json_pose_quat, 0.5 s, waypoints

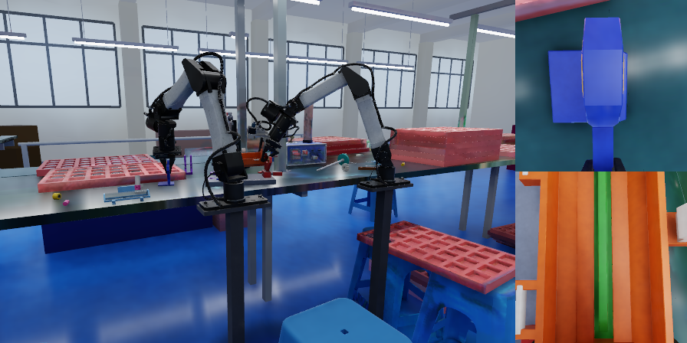R 323 58 105, 35 42 -83, 93 -27 25, 68. L 380 434 65, 25 -4 -97, -19 -98 -1, 10. Camera -882 649 288, 89 -42 -18, -43 -90 0
{"right": {"position": [0.323, 0.058, 0.105], "rotation": [0.057, -0.746, -0.601, -0.282], "gripper": 0.068}, "left": {"position": [0.380, 0.434, 0.065], "rotation": [0.009, 0.987, -0.096, 0.127], "gripper": 0.010}}

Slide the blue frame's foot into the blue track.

{"right": {"position": [0.323, 0.059, 0.107], "rotation": [0.064, -0.739, -0.604, -0.292], "gripper": 0.028}, "left": {"position": [0.375, 0.429, 0.101], "rotation": [0.008, 0.986, -0.097, 0.133], "gripper": 0.000}}
